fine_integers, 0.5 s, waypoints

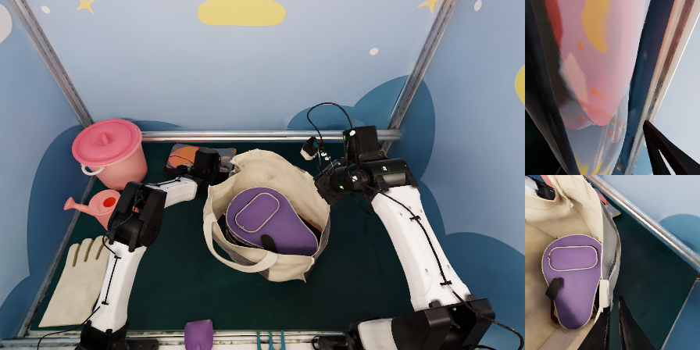R 335 -205 292, 53 36 -77, 67 -73 12, 12. L 620 117 42, 85 -5 -53, 53 0 85, 76. Camera -120 -51 879, 63 -2 -77, -2 -100 1
33494,-20476,29199,-26123,-10762,-10068,1215,62039,11687,4205,16179,15698,8523,7625

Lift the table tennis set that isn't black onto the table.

34186,-19904,29200,-25990,-10110,-10254,678,54381,11066,11501,17487,16003,7261,8976
